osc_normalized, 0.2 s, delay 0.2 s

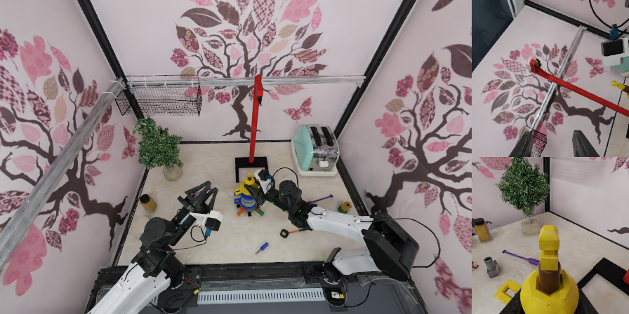R 300 -4 216, 66 73 -18, 74 -67 -1, 39. L 189 140 368, 72 -64 26, -4 -42 -91, 35. Camera -127 63 894, 65 -1 -76, -3 -100 -1

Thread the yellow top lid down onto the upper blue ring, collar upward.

[-0.001, 0.000, 0.002, 0.000, 0.000, 0.000, 0.11, 0.000, 0.000, 0.000, 0.000, 0.000, 0.000, 0.18]
